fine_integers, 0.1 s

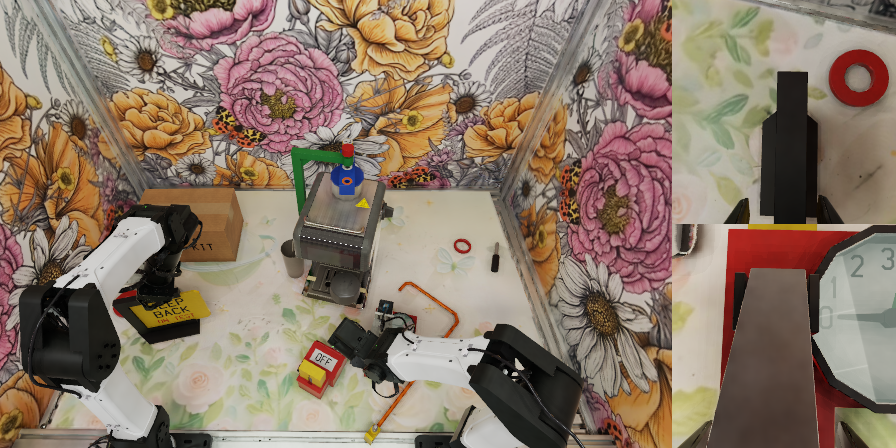R 207 -140 25, 48 -10 -87, -23 -97 -1, 66. L 271 362 149, -14 47 -87, 97 25 -3, 39. Camera -124 -52 883, 64 1 -77, 1 -100 -1
20709,-14014,2477,29718,-3446,7798,6587,27107,36247,14904,-16573,-21182,-4081,3899

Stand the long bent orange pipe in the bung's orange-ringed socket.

19678,-14035,4245,29676,-3446,7826,6646,27292,35526,17621,-16715,-21114,-4159,4012
